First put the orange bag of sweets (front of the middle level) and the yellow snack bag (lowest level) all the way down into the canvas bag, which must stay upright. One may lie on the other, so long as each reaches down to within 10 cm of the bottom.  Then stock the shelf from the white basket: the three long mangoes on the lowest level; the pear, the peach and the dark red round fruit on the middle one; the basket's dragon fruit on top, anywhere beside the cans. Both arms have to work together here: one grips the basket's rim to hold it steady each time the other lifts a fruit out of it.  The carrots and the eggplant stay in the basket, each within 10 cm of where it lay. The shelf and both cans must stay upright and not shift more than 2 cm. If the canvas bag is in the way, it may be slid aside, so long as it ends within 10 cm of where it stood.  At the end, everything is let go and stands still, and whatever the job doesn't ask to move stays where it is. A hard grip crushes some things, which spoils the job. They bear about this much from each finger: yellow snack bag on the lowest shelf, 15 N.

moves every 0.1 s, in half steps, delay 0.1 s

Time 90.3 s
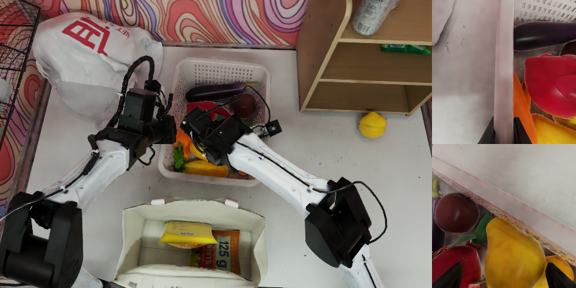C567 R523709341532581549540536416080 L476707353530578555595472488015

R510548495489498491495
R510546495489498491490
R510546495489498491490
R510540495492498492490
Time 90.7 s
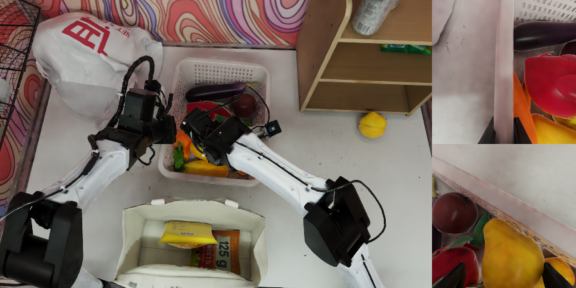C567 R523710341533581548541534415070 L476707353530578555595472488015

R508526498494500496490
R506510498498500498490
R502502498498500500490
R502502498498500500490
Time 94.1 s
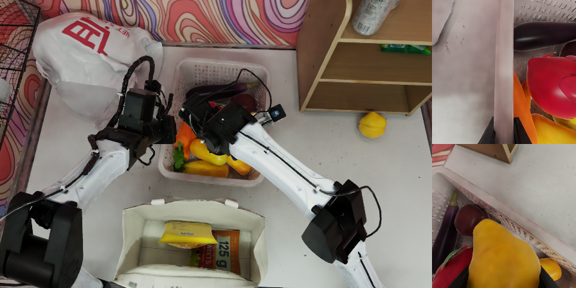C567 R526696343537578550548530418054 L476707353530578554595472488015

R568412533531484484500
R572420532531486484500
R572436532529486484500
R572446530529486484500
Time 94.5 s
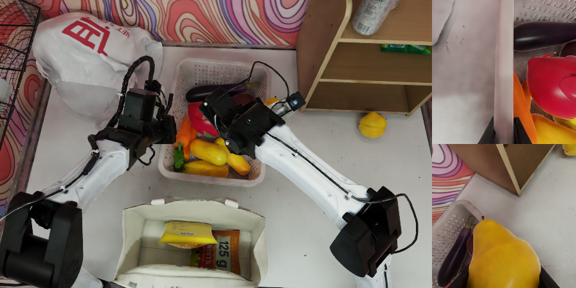C567 R538686347541568561557533425054 L476707353530578554595472488015

R570448530529486484500
R570446532529486486500
R570442532531486486500
R570442530531486486500
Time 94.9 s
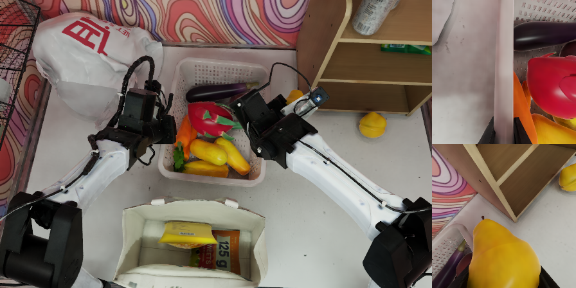C567 R552683349544559568565531431054 L476707353530578554595472488015

R570442530531486486500
R568442531531486488500
R568442529531486488500
R568442529533486486500
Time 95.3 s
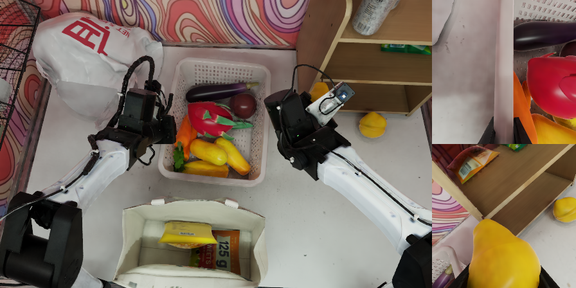C567 R566680352547549574572528436054 L476707353530578554595472488015

R565442527533484486500
R561442527533482488500
R560440529533480488500
R556436529535476488500
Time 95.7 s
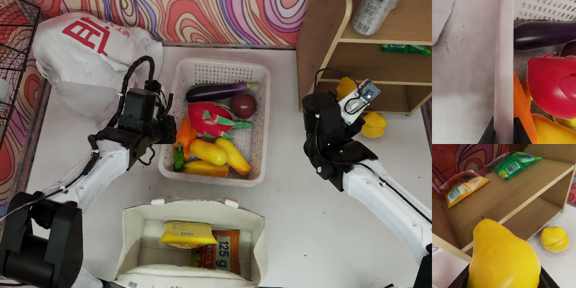C567 R581677354550538578576523439054 L476707353530578554595472488015

R555436527537476488500
R553436525537474488500
R551432525539474486500
R549428525541472484500
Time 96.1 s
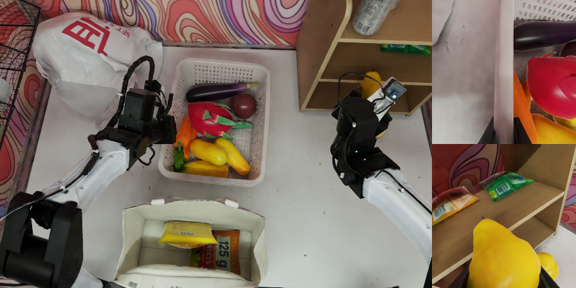C567 R596676356551529581580519443054 L476707353530578554595472488015

R549426525541472482500
R549426525541472482500
R548430528541472480500
R546440528539472478500
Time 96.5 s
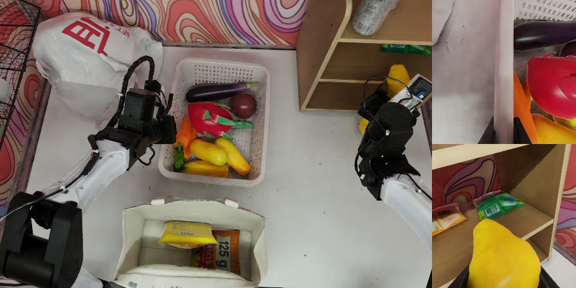C567 R610672359549517585584517448053 L476707353530578554595472488015

R546460532533474478500
R544470532529476480500
R534470534527478483500
R524464539529478484500
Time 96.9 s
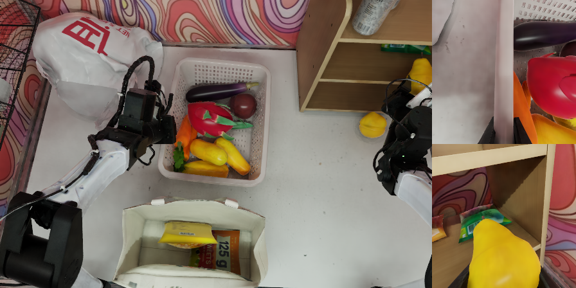C567 R624673362548509587586512451053 L476707353530578554595472488015

R517462553529480488500
R513456561530484490500
R501450550530486492500
R492452544528486493500
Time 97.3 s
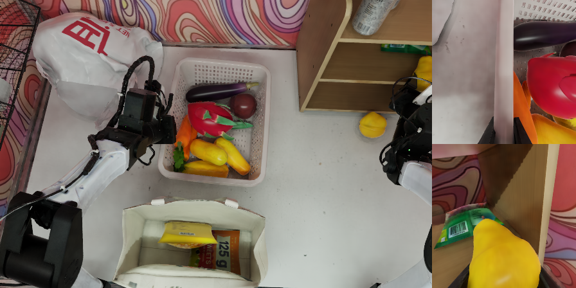C567 R631678369547506588588510453053 L476707353530578554595472488015

R488464545522486495500
R488470541520486495500
R486474537518486497500
R486476531516486497500
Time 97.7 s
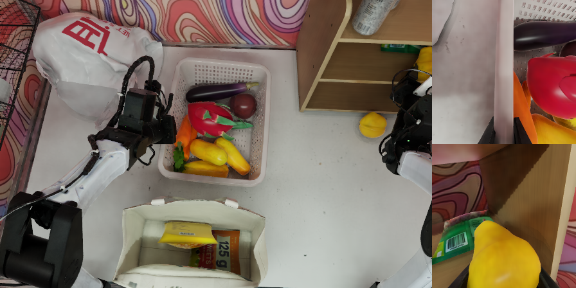C567 R632677375547503588588511453053 L476707353530578554595472488015

R485474529516486497500
R483474525516486497500
R483476523516486497500
R483478523516486497500
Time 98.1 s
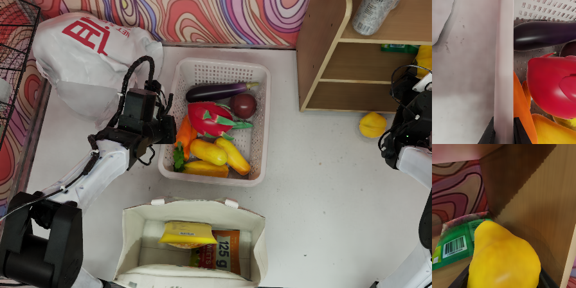C567 R633678378547502588588511453053 L476707353530578554595472488015

R485480525514486497500
R485482525514486497500
R483482521512486497500
R483482515512486497500
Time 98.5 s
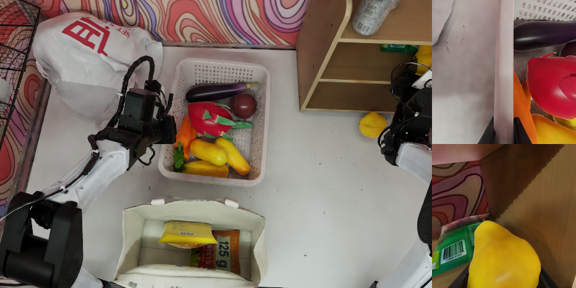C567 R634678380547501588588511454053 L476707353530578554595472488015

R481482511512486497500
R480482509512486497500
R480482509512486497526
R480482509512486497526
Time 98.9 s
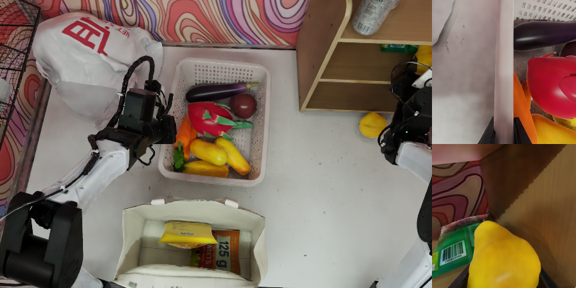C567 R634678380546500589588511454058 L476707353530578554595472488015

R482482509510488497516
R486482507508490498500
R490484505508494500500
R494486500506498500500
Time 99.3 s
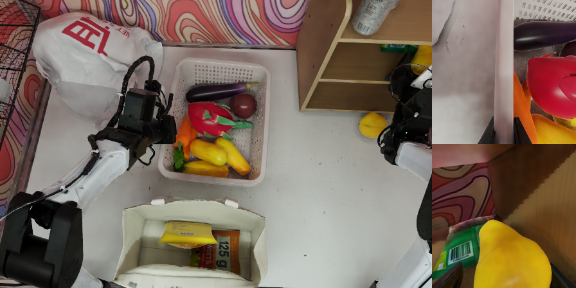C567 R632677382542498591590512459078 L476707353530578554595472488015

R498486500
R500488498
R502490498
R502492498
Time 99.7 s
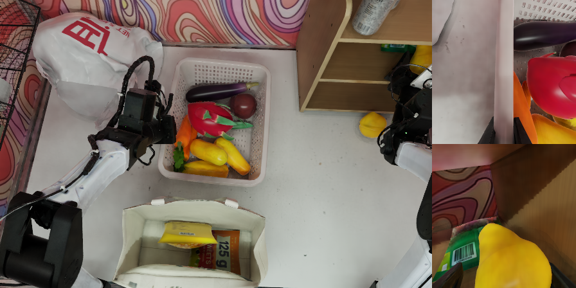C567 R631677382541497591591512460078 L476707353530578554595472488015

R502492498
R502494498
R502494498
R502494498
R502494498
R502494498
R502494498
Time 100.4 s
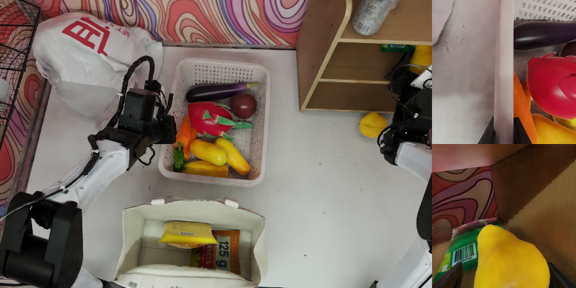C567 R632676382541496591591512460078 L476707353530578554595472488015

R502496500
R500496500
R500496500
R500494500
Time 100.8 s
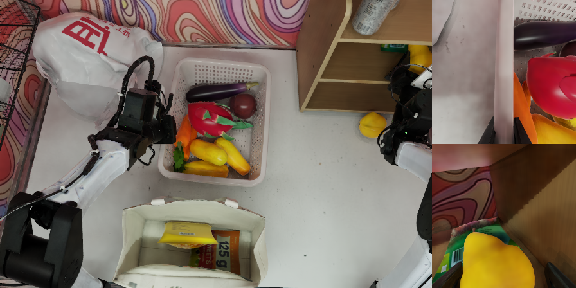C567 R632676382541496591591512459078 L476707353530578554595472488015

R496494500502500500506
R490494501502500500506
R486494501502500500508
R482494503502500500506
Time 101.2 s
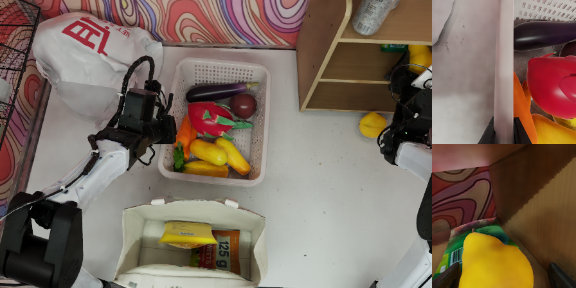C567 R632676382542496591590512459084 L476707353530578554595472488015

R480494503
R482494503
R488494501
R492494500
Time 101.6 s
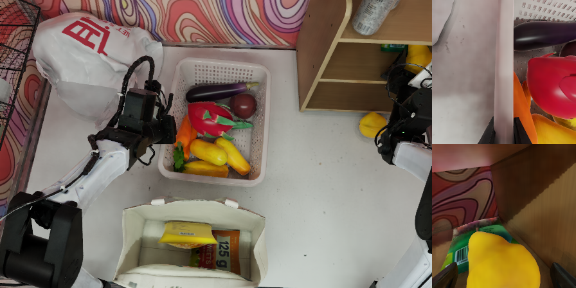C567 R631676382542496591590512458088 L476707353530578554595472488015

R492494500
R490494501
R492494500
R492494500
R496494500
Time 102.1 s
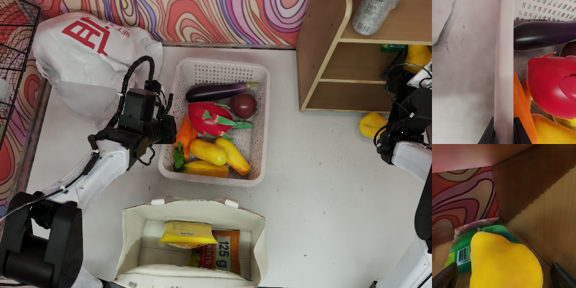C567 R630676382542496591590512459088 L476707353530578554595472488015

R500496500
hold
hold
hold
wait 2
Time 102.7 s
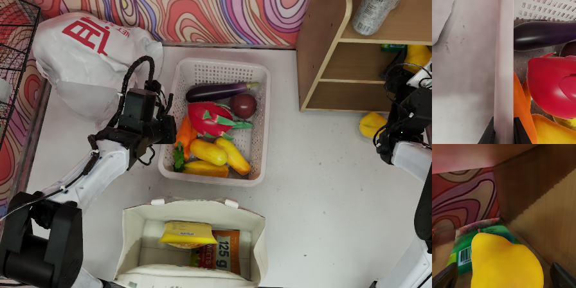C567 R629676382542496591590512459088 L476707353530578554595472488015

hold
hold
hold
hold
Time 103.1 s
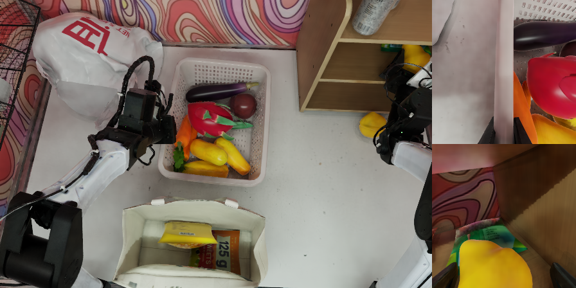C567 R629676382542496591590512459088 L476707353530578554595472488015

R488494493
R473490487
R467492474
R462506464
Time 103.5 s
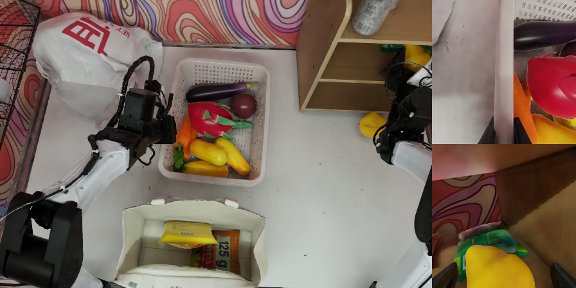C567 R628672382542493591590513459088 L476707353530578554595472488015

R470526456494502500500
R476534455490502501500
R482530453492502500500
R485520451496502500500
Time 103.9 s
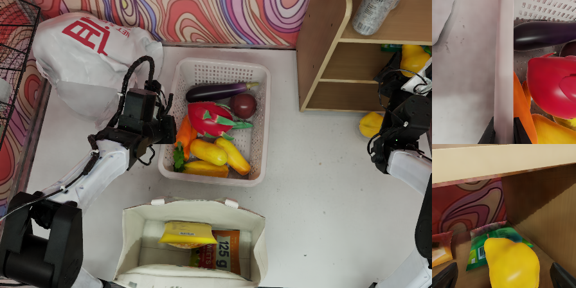C567 R622671376541493591591514460088 L476707353530578554595472488015

R485520439
R482526429
R478544427492496500500
R474554429490494501500
